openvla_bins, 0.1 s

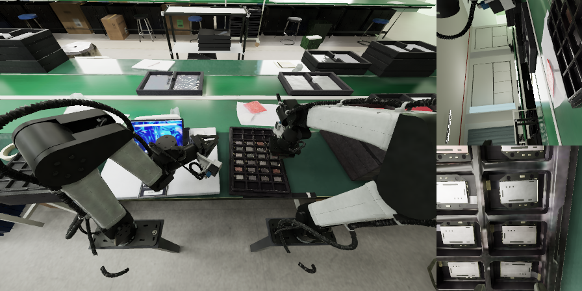R 235 43 605, -3 52 85, 100 8 -1, 33. L -11 -20 555, 82 -43 38, -9 56 83, 22. Camera 558, 1 -62 -79

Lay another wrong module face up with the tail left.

129 129 129 127 128 128 87 128 128 128 128 128 128 63
